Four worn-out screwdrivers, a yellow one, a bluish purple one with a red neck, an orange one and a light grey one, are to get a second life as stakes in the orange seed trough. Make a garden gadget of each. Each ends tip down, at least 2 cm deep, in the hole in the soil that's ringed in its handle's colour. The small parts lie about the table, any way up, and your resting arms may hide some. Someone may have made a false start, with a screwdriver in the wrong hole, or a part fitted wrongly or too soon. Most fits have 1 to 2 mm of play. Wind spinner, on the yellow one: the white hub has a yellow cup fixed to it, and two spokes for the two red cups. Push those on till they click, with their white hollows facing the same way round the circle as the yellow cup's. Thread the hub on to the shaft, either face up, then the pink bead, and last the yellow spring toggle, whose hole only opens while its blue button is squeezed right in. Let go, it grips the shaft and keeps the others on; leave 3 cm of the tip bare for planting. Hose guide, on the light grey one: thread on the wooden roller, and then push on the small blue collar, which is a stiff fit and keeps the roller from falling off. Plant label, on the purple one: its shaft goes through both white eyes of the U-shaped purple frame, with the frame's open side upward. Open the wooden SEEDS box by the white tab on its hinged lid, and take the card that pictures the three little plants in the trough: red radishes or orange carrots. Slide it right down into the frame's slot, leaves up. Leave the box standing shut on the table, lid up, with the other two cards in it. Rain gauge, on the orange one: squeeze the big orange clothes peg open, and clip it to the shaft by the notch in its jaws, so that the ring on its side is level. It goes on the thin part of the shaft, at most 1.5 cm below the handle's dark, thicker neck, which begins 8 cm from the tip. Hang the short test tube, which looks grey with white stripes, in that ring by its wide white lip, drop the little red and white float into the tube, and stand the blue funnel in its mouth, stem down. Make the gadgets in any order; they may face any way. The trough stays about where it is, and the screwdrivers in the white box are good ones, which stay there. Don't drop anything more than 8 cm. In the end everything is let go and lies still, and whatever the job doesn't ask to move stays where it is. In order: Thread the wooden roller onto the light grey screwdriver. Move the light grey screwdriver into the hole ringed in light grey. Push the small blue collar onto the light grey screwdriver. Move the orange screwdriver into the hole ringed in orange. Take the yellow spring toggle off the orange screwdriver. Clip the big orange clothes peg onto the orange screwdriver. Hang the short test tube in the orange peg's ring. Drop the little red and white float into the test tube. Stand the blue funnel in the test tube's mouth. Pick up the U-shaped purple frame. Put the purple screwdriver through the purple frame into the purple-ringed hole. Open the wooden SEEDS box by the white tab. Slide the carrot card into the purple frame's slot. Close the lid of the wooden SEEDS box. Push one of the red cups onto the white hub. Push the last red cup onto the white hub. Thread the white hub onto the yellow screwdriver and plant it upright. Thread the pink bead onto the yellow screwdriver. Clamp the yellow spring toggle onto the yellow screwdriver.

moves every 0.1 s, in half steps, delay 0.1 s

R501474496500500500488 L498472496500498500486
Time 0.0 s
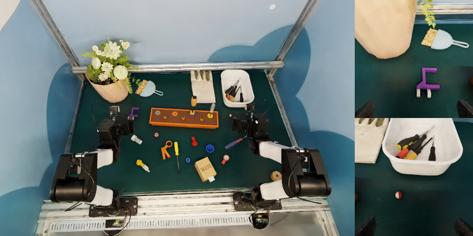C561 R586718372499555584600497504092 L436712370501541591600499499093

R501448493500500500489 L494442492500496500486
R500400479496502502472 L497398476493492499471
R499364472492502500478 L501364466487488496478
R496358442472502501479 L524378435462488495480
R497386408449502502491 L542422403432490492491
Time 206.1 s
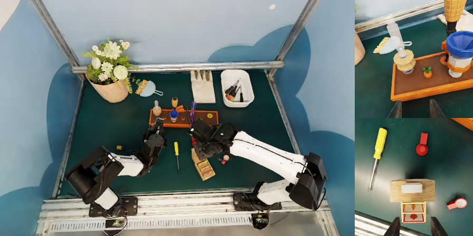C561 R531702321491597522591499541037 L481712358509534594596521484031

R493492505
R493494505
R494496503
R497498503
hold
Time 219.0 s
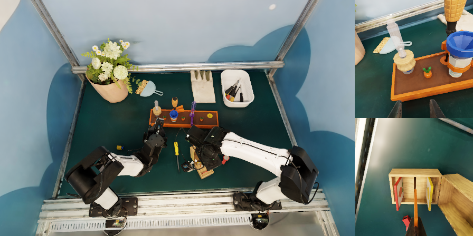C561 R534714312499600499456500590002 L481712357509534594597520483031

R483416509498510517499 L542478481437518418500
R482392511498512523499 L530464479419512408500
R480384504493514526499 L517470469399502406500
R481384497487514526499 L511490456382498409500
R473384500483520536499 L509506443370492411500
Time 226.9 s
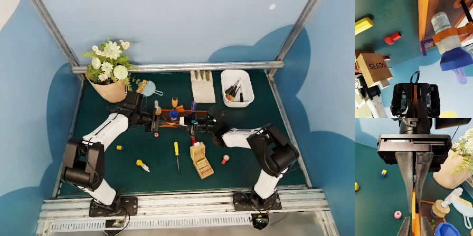C561 R499697352403516517510465593016 L494699354584552510510465593002

L501496501
L501496501
R512496492500496500500 L501496501
R523494483501492501500 L501496501
R553490483493498502500 L501496501
R581486482483504504500 L501496501
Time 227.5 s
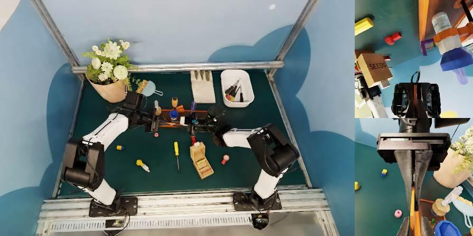C561 R500697352403517517510466594016 L494699354584553510510465593002

R593480484461512508500 L501496501
R587476487441518511500 L501496501
R606496491416532515500 L501496501
R628518492398542521500 L501496501
R641552496394548525500 L486496509526506531498
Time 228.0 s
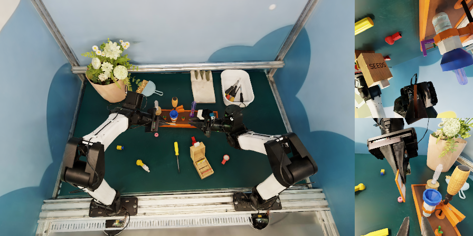C561 R523695354407519530531499595016 L494699354584553510510466593002

R639572499397550528500 L470496516551514563498
R610578495415540528500 L475466510572528590498
R587572493433534526500 L480438498580538605498
R556556492454522521500 L494430497583546613498
R538540491471514517500 L497440503582546621498
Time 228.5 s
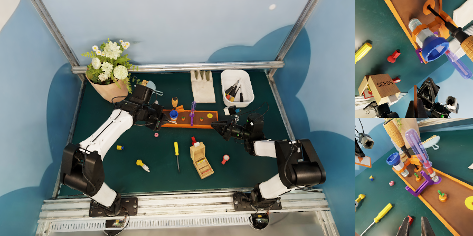C561 R546708357416527547554547570016 L496691355562575522539446574002

R517514491488504511500 L507468520581546625498
R504502490498500509500 L515486538580544626498
R498496487500496506500 L540516558575542620498
R496496486500496506500 L557530568572540611498
R496500486499496504500 L556530572564534593498
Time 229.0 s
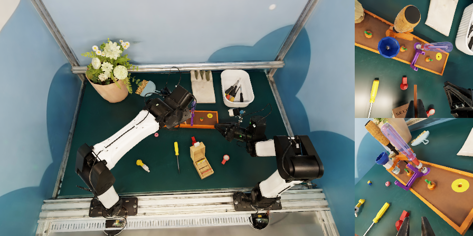C561 R549712357418528550556555562016 L510683356522584549589462524002

R498500487 L553518575559528575498
R498500487 L542506573551520554498
R498500493 L537498569546514542498
L531508558535510529498
L531520547529506521498
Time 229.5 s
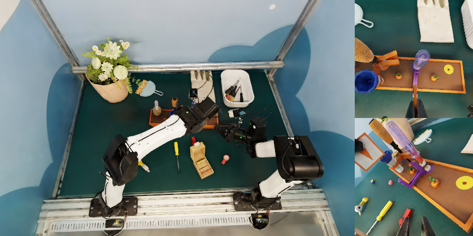C561 R549712355416526548554556563016 L522691365503572570600498499002

L520536537522504515498
L509550532517500510498
L498558526512498508498
L497558524509498508498
L498540520507498507498
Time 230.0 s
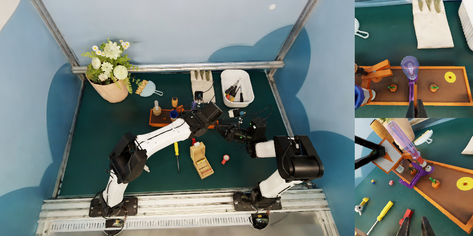C561 R549711355416526548554556563016 L525698368502567574600501496002

L498524517507498507498
L497514516507496507498
L494514513507496507498
L492514512506496508498
L491516513505496507498
